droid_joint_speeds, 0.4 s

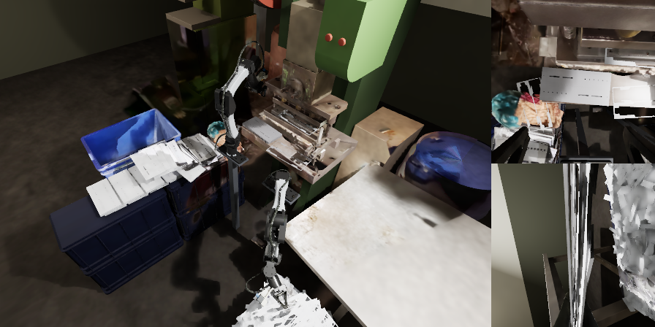R joints -146 180 87 69 -34 77, -385 -575 -200, -32 -89 -32, 12 30 -95, 7. L joints 14 77 98 -84 6 11, 276 248 318, 47 0 -88, 1 -100 1, 93. Camera -800 -731 1170, 49 50 -71, 71 -70 0

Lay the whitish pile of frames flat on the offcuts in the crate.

[0.00, 0.27, 0.21, -0.05, 0.10, -0.09, 1.00, 0.00, 0.00, 0.00, 0.00, 0.00, 0.00, 0.00]
